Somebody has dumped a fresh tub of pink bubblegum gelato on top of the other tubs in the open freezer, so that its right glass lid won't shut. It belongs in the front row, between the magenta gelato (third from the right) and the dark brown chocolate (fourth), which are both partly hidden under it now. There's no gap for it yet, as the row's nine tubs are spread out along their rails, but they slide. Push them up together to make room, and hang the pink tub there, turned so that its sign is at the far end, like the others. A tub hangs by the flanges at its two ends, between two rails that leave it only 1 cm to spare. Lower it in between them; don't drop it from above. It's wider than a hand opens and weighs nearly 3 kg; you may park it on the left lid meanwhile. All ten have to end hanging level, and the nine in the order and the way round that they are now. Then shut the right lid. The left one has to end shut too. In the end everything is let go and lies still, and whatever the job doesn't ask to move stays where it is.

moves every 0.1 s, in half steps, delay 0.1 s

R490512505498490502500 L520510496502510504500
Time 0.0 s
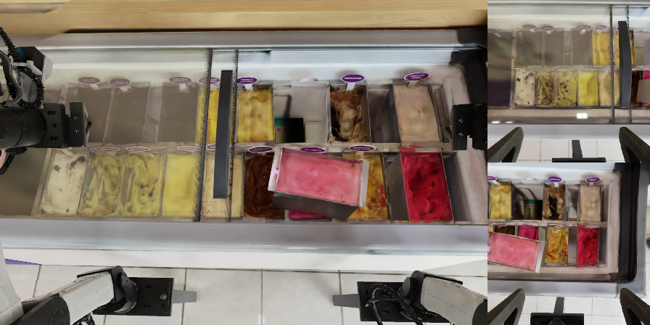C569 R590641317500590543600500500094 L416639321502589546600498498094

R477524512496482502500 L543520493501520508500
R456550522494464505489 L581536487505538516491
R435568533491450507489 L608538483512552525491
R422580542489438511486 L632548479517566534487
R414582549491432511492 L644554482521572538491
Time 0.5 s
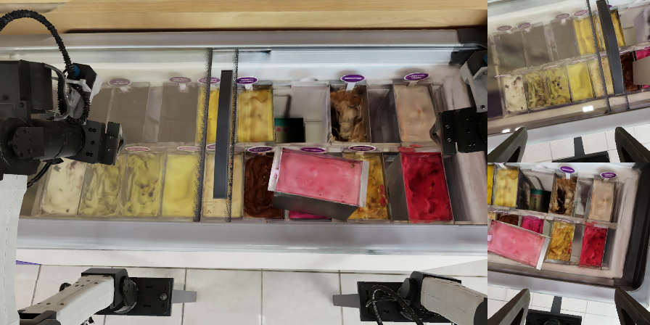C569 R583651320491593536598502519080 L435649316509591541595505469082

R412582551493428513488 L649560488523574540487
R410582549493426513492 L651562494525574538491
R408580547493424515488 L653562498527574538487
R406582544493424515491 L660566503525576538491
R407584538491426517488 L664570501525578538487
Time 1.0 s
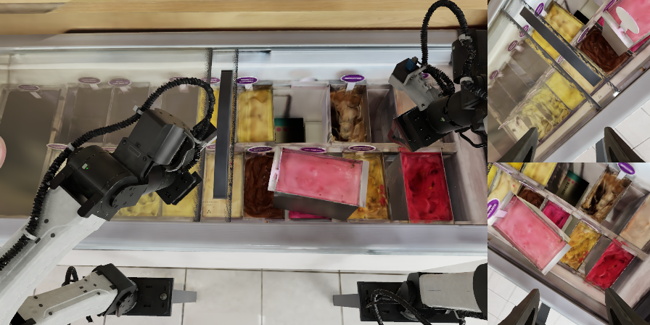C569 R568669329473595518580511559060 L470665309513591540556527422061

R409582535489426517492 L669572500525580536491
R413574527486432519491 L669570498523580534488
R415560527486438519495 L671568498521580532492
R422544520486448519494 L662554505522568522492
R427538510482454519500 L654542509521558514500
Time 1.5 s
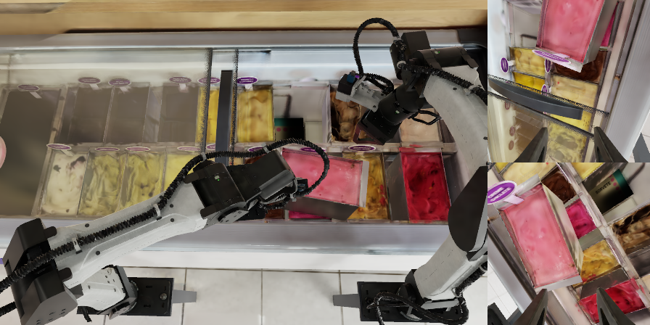C569 R553687336465593496550523583047 L503685304512592537500537407043

R434534493476460518500 L627536512517540507500
R441532481471466516500 L611536515516526505500
R444532469465468513500 L593538516514514501500
R446530468463470513500 L583538515512506501500
R453522462463474511495 L567530516510502499500
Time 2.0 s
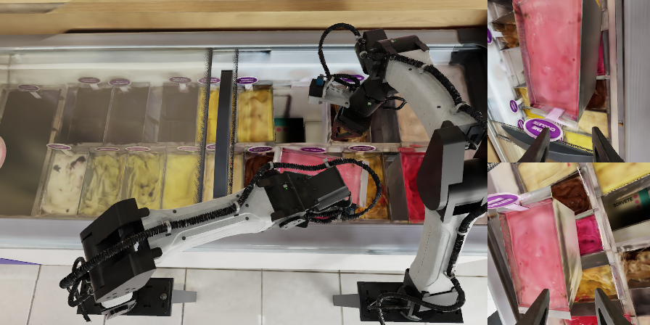C569 R543697341463591480530532590045 L523696305515591538481541411041

R461514459465480511495 L557522515508500499500
R474500456471488510500 L537508513508500499500
R483490458475492508500 L523498512508498499500
R489486461477496506500 L515494509508498499500
R489486463479498506500 L511494507508498499500
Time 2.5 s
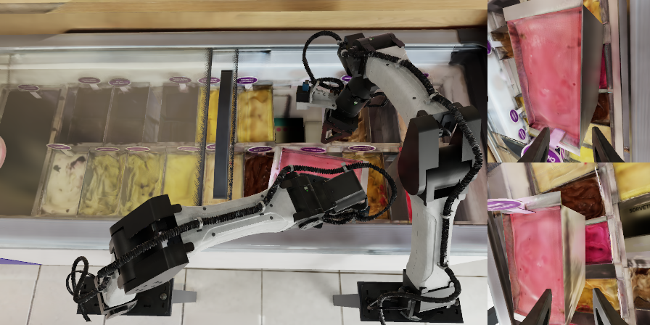C569 R540700341463588472522538590040 L529700306516591539480541411041

R489488463480498504500 L511494507508498499500
R489490463480498504500 L511494507506498498500
R493492467480498504500 L509494507
R496492472484500503500 L505498506
R500494478488500501500
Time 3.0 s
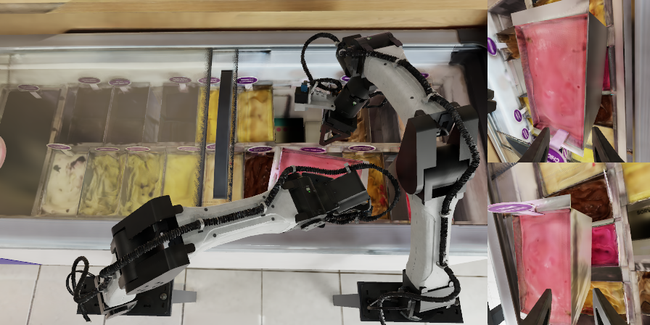C569 R538700338461586466520544588040 L531699307517589541481544412041

R501494486492500499500
R503496492
R502498498
hold
hold
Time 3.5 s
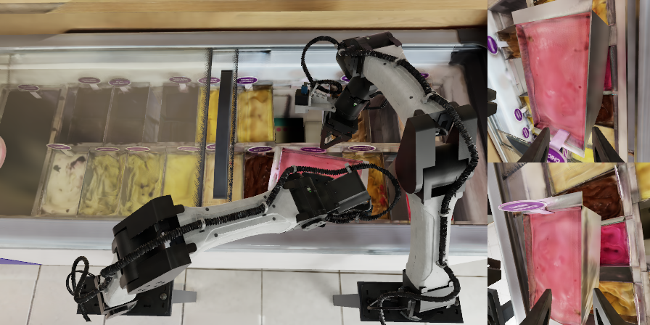C569 R538699336461584463520547586040 L531699307516589542481544412041

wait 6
R504520496500498494500 L506516497
R507538489499494488500 L512534495
R507556485499494486500 L516550495
R507570483499494486500 L514560495
R507572491501496488500 L508556497
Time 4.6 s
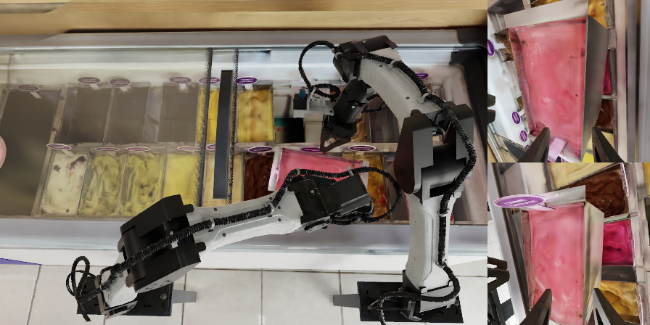C569 R538703333465584459519549585040 L533705306516590542481544412041

R508568501503496488500 L500552498
R506558504505498490495 L494548500500498502494
R506550502505498490495 L492544501500500504494
R504538500505500492491 L490536501500500504491
R504530500505500492494 L488530501500500504494
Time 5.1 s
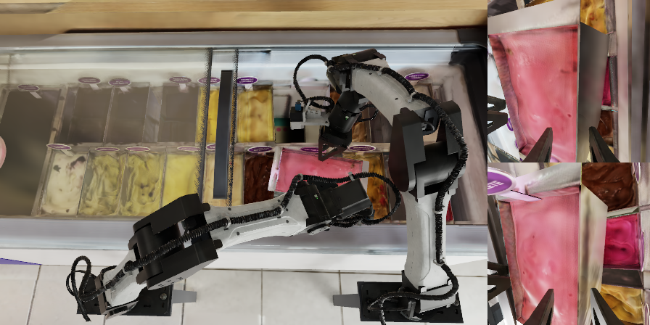C569 R538711332469585458518548585033 L535711307517589542482545412033

R506526500504500494500 L484524501
R506522498502500494500 L484520499
R506520498502502494500 L482520499
R506518500502502494500 L480520498500500506500
R506518500502502494500 L480520498500500506500
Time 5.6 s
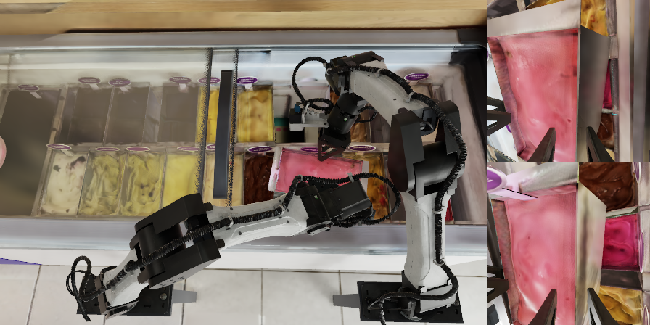C569 R538712332469586459518548586030 L535712307518589542483545412030

R506516498502502494500 L484516499500500506500
R504514500 L492506501
R502506502 L498502502
R500500504 L498502502
hold
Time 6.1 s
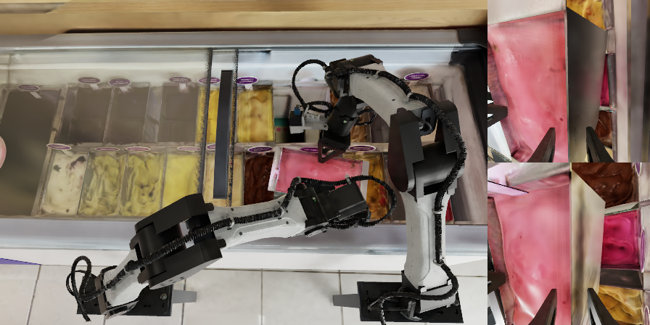C569 R539714332471587460520547586030 L534714307516589542482544412030

hold
hold
hold
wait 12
R500496500500498500470 L498500500500500500469
R500496500500500500470 L498500500500500500469
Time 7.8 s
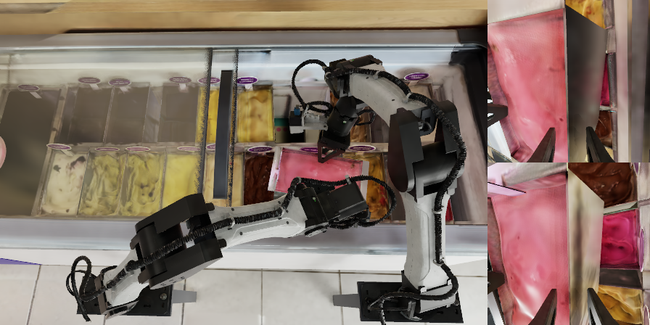C569 R539714332471587460520547586011 L534714307516589543482545413010

R500496500500500500489 L498500500500500500490
R500498500500502500490 L498502498498500500491
R500498500500502502490 L498502498498502500491
hold
R497484510502504504490 L509488489498504498491
R493470517505508508490 L520474482498506494491
R488454525509510513490 L526460478501508490491
R483438533513512517490 L534446473501510486491
R481422541516514521490 L541432465501512484491
R478406548520516526490 L549418460502514480491
R480392549520520526490 L543404463502518480491
R480376551520524526490 L537388467502522480491
R483372555522532526490 L530382472504530480491
R485368559522540526490 L524374478504538480491
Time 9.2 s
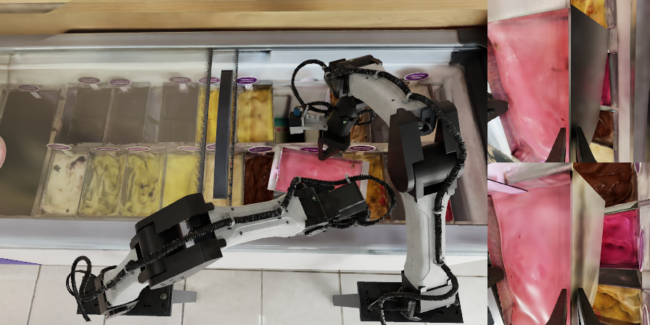C569 R539714332471587460521546586010 L533714307516589542481545413010

R489368561524552526490 L515370485506548478491
R495370562526558526490 L511368491508556479491
R501378560526564526490 L513372493510560477491
R507390561524564526490 L514376495510562475491
R507400561524562526490 L516384499508558473491
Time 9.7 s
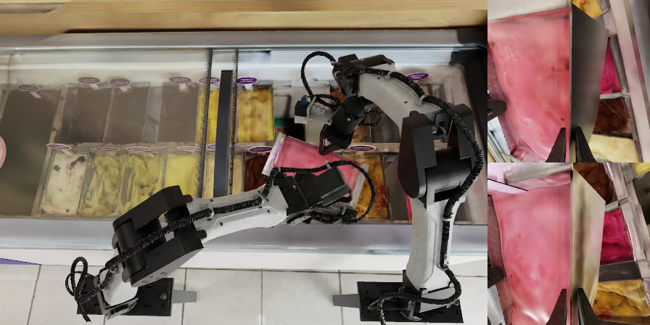C569 R540710334463588470541544580010 L528711311524589538461545420009

R507406565526558524490 L516386503510556473491
R505412567530550525490 L520392504510548473491
R502416570532544525490 L524396504512542473491
R500426574532536525490 L530404502512532473491
R500434576532528523490 L536412501512526471491
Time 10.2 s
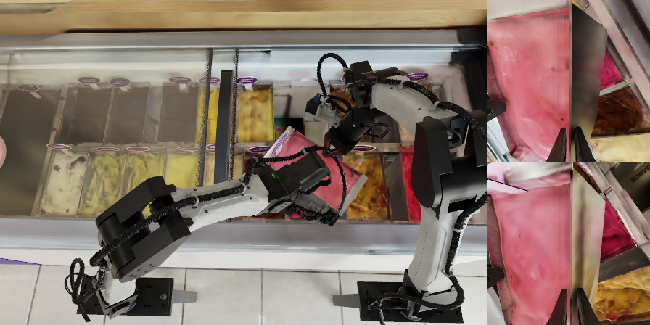C569 R541713334458588479558544568010 L525713314532590530444544430009

R500442570530522521490 L536420499510518473491
R501448566529518518490 L536426499510516475491
R498458550523512516490 L528440496508512481491
R495470536517508513490 L520456496503508484491
R494480522511504511490 L510470495501506490491
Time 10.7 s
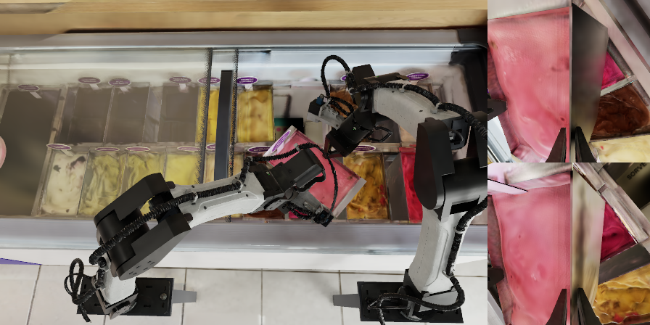C569 R542714334457588480562544565010 L524714315534589529441545433009

R493492509505502508490 L503486492500504494491
R492498501502500506490 L499492492498504498491
R493502493500500506490 L495500492498504500491
R493502493 L495500492
R495502494 L495500492
R494502496498500506490 L495500490
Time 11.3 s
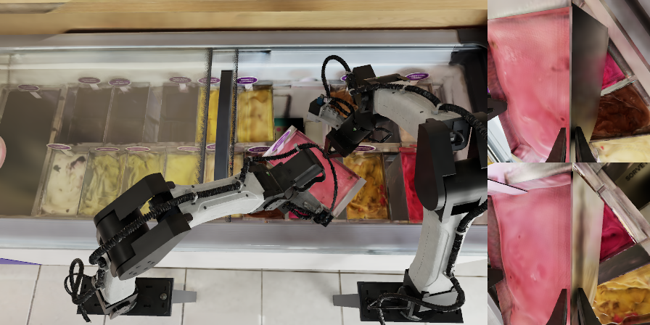C569 R542714334457588481562544565010 L524714315534589529441545433009

R494502496498500506490 L497500490
R494502496498500506490 L497500488
R494502496498500506490 L497500488
R494502496498500506490 L497500490
R493502493498500506490 L495500490
R493502493 L495500490
R493502493 L498498496498502500519
R494502496 L500498500500500500519
R492502495 L498476498500500500518
R492500495 L502450498
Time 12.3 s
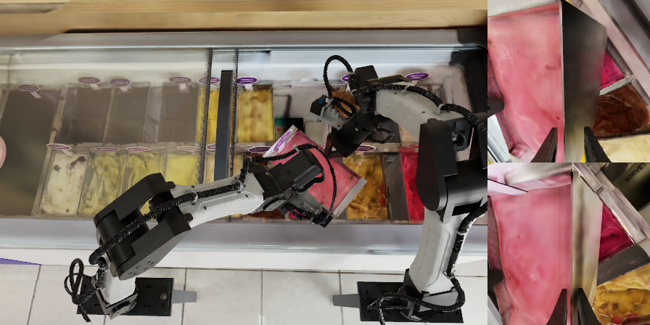C569 R542714334456588482562544565010 L524714314534589529441545433028

R492500495 L500434496496492496505
R492500495 L502416498495482492500
R492500495 L506408500492458481500
R492500495 L510408505486436473500
R492500495 L510418503479410466500
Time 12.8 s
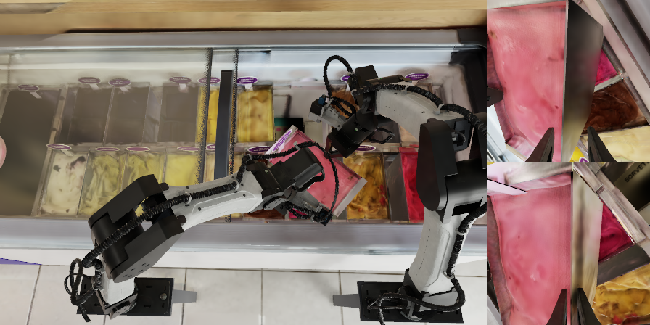C569 R542714334456588482562544565010 L521710314531591529451541424032

R492500495 L510426501473394462500
R492500495 L510428501468376455505
R492500495 L510426503466362451505
R494500496 L509422507466354447500
R494500496 L507422507466350447500
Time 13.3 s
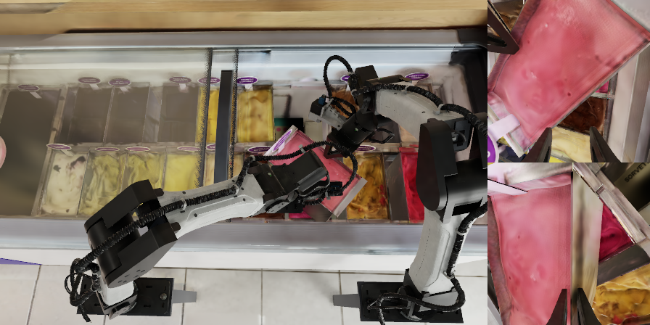C569 R542714334456588482562544565010 L520707312524591532520528406037

R494500496 L506430504468360449500
R494500496 L504438504470370451500
R494500496 L504450502468370447500
R494500496 L504458502467366443500
R494500496 L508460503465360439500
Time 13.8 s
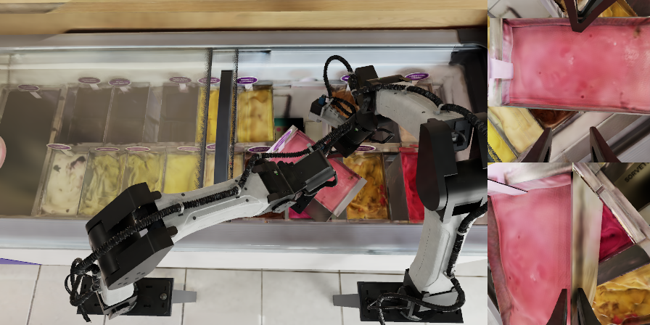C569 R542714334456588482562544565010 L520704311521592532586498448037

R494500496 L508460503465354437500
R494500496 L510462503465354437500
R494500496 L510462503465356437500
R494500496 L510464503471372443500
R494500496 L510464503474388450500
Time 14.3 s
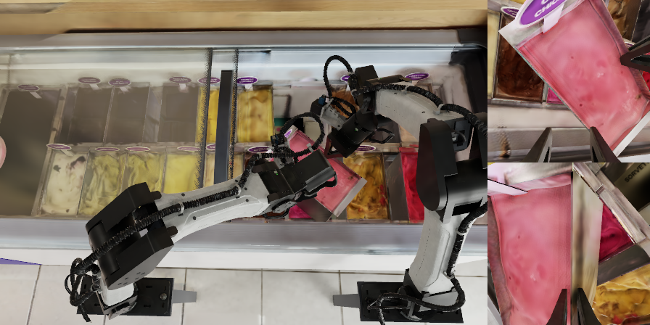C569 R542714334456588482562544565010 L521704311524592531589467531037

R494500496 L510464503481414460500
R494500496 L510466503489434469500
R494500496 L510464503494458477500
R494500496 L510464503499474484500
R494500496 L510464505501484490500
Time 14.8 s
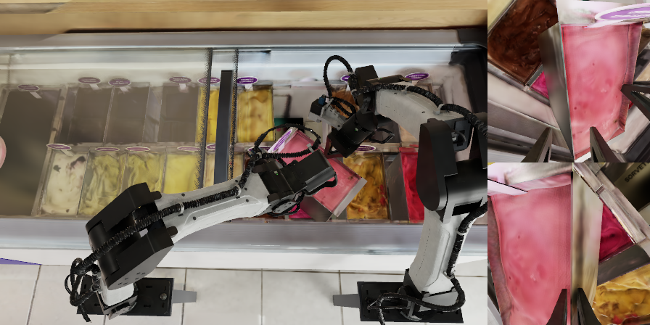C569 R542714334456588482562544565010 L522704311525592532565460564037

R494500496 L510464505503490492500
R494500496 L510464503505492492500
R494500496 L510464503505494492500
R494500496 L508468503504496494500
R494500496 L506470504504498496500
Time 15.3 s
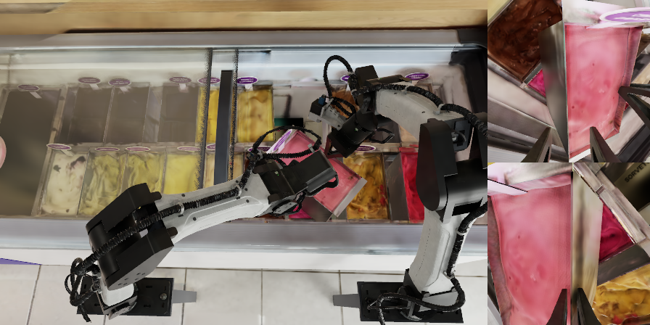C569 R542714334456588482562544565010 L523703311526591533562459567037

R494500496 L502474504
R494500496 L500482502
R494500496 L498492500
R494500496
R494500496 L498504498
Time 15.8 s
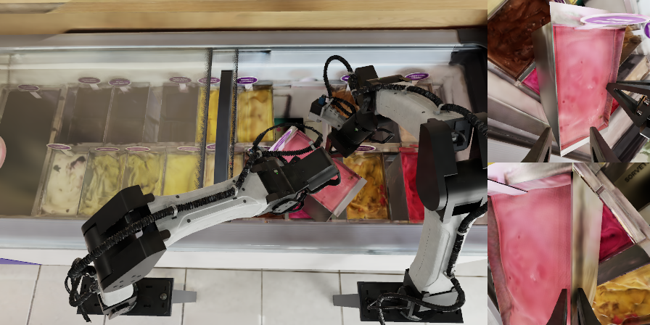C569 R542714334456588482562544565010 L523699311527590535560456567037

R494500496
R494500496
R494500496
R494500496
R494500496
R494500496
R494500496
R494500496 L498504498
R494500496 L498504498
R494500496 L498504498
R494500496 L498504500
R494500496 L498504500
R494500496 L500518500
R494500496 L504534502
R494500496 L506552504
R494500496 L507566507
R494500496 L509576509
R494500496 L509582509
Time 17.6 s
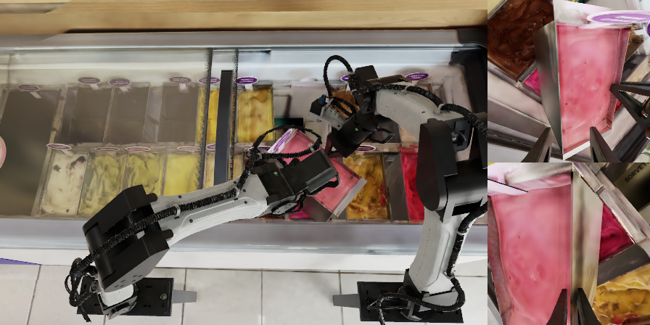C569 R542714334456588482562544565010 L523703311527590535561456566037

R494500496 L509572509
R494500496 L511562511
R494500496 L511548511500500498492
R494500496 L507544509500500500492
R494500496 L503540506
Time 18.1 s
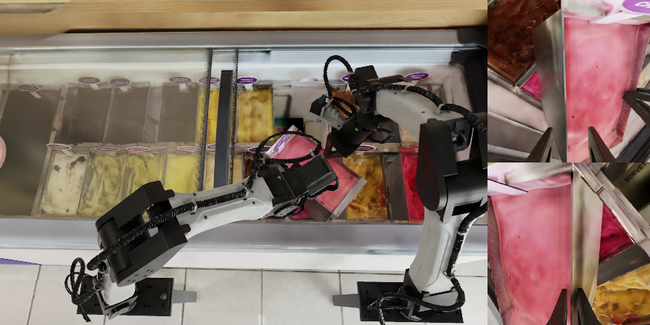C569 R542714334456588482562544565010 L525709312527590535560456566030

R494500496 L502538506
R494500496 L500538506
R494500496 L500538504
R494500496 L500536506
R494500496 L498532504
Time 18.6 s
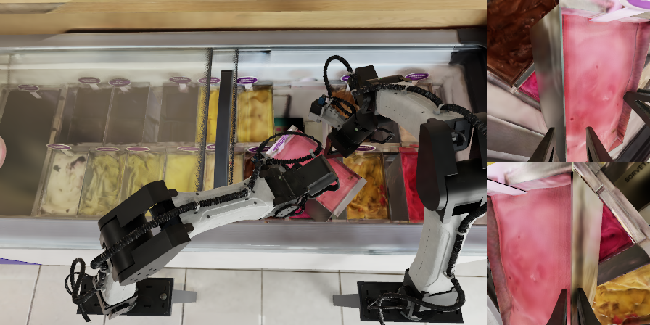C569 R542714334456588482562544565010 L525712312527590535561456566030

R494500496 L498518502
R494500496 L500506502
R494500496
R494500496
R494500496
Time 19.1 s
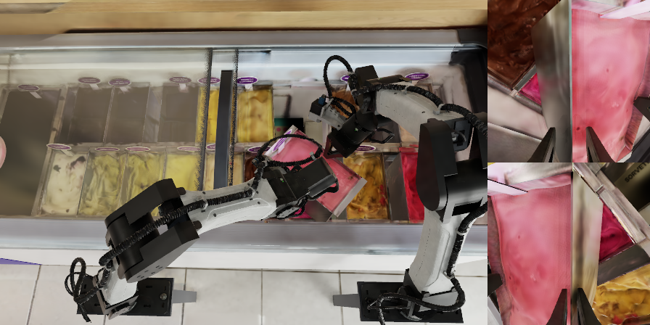C569 R542714334456588482562544565010 L525714312527590535561456566030

R494500496
R494500496
R494500496 L498504498498500500492
R494500496 L500506498498500500492
R494500496 L500504498498500500474
R494500496 L500502498498500498477
R494500496 L500502498498500500492
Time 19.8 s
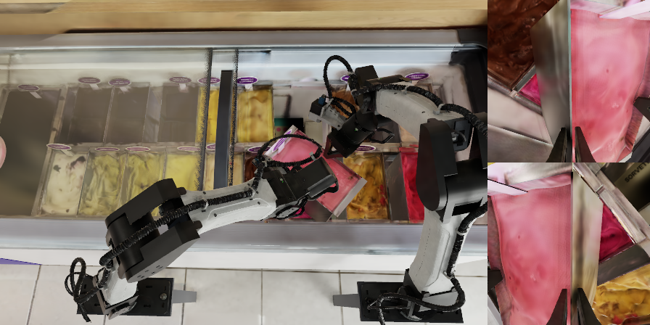C569 R542714334456588482562544565010 L525714312527590535561456566009

R494500496 L498504496498502500491
R494500496 L498504496498502500491
R499488512504502504490 L506484500500500496491
R502474528509506507490 L514466505505500492491
R503462542515508509490 L520448506507500489491
R503448556521510512490 L525432508509500485491
R506434569527512514490 L529414512514500481491
R507420583533514517490 L533394517516498477491
R504400579533514517490 L531378517516498477491
R504380577533514519490 L527358514516498479491
R502350572531514519490 L523332512514500479491
R502322568531514519490 L519306512514500479491
R499294562534526521490 L503280516518512479491
R496276552536538521490 L486266519520526478491
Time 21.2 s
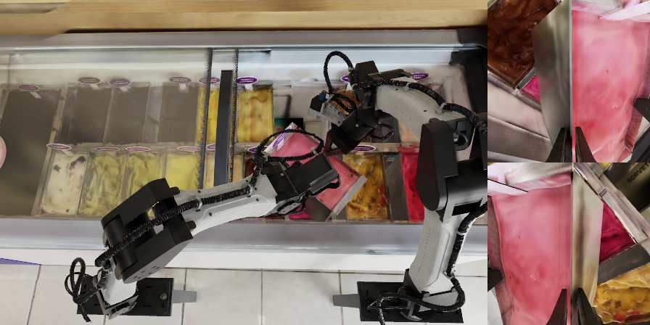C569 R541709335454586480562547563010 L524708313524591534562459567009

R491258541540556521490 L468250525524544478491
R489240537545568520490 L455238532528554476491
R479242532546576522490 L445240534532562477491
R470256528546576522490 L435254533532564479491
R464288527546568522490 L437286529530554478491
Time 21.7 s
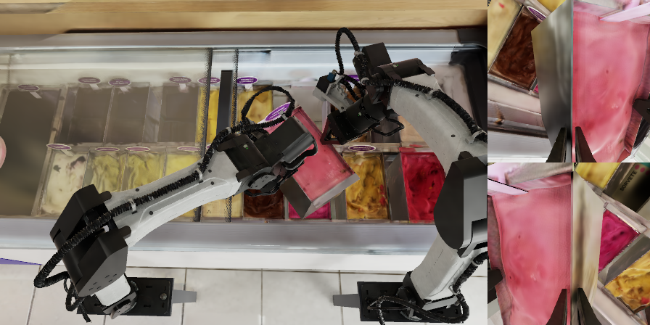C569 R535684332450586497578547541010 L512684317533590526580458544009

R461312533548558522490 L439310529532544477491
R466330541551548520490 L449328530534534475491
R470334548555544519490 L455334534538526473491
R460330551559542519490 L449330540544526472492
R450322552565544519490 L438324545551528468492
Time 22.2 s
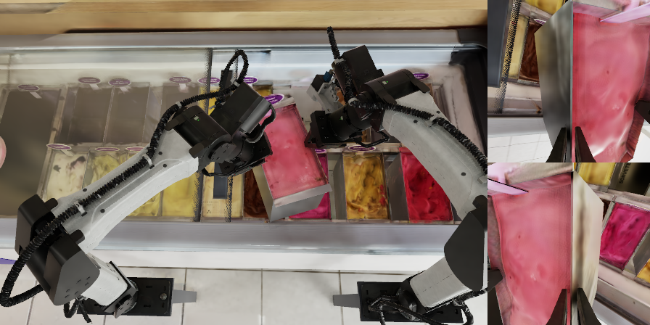C569 R524678326452588503586547518010 L498677317536592513589462527008

R425324554566546522490 L414324547555528466492
R405328554564546521490 L394328549559528467492
R391338555563544519490 L379338550559526467492
R385344559561542517490 L373342554561522465492
R382356565559540515490 L369354559563520467492
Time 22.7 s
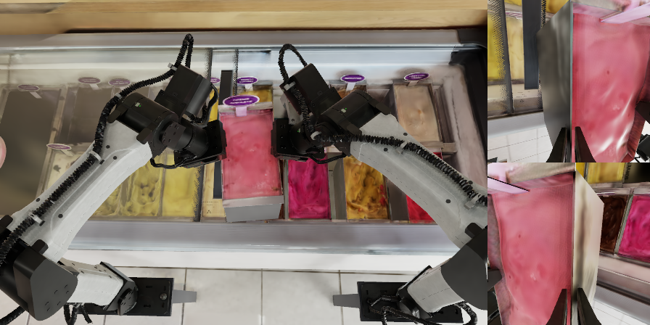C569 R503673321455588514589545501010 L476672317540591506591460507008

R382370565557538513490 L367364561565518471492
R395382562553536510490 L375376562564516473492
R407388559550536508490 L385384561562516473492
R431406561542532505490 L407402561554512472492
R451424564534528503490 L425418562548508474492
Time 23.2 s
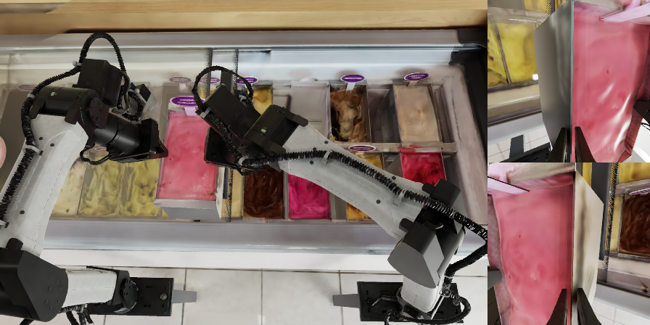C569 R473673319456587521588547494010 L445672319541591503591459497008

R478436566530526500490 L455434564542506473492
R498442570528526498490 L474444566538504471492
R520444570528524498490 L495442564538502471492
R531444567530520498490 L507442559538498471492
R535446565530516498490 L516442555538496473492
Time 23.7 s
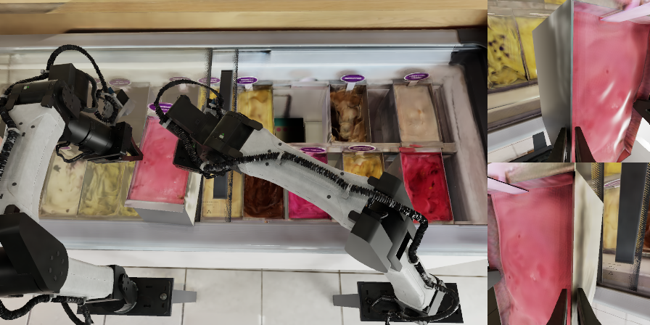C569 R463680320456588518588546488010 L436678320541591496591459495008

R531458561528514498490 L516454551532496475492
R524470552526512498490 L514466545528496480492
R514480545524508498490 L513478539521496484492
R509490543522506500490 L511488531515496487492
R503498538520504500490 L510496525509496491492
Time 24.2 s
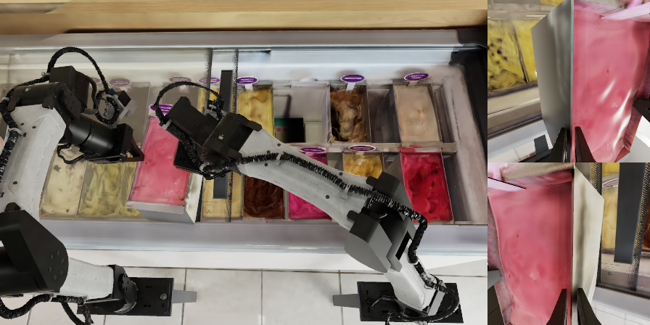C569 R463681319457589518589545488010 L436680320543590496590457491008

R499500538518502499490 L510498523505494492492
R495504536518502499490 L510500521502492494492
R495504536518504499490 L510500521502492494492
R497504536518504499490 L508500521503492492492
R497504536518504499490 L506498523503490492492
R497504536518504499490 L508498523503490492492
R497504536518504499490 L510498521503492492492
R497504536518504499490 L510498521503492492492
R497502536518504499490 L510498521503492492492
R497504536518504499490 L510498521503492492492
R499500518510502499518 L505498510502496496520
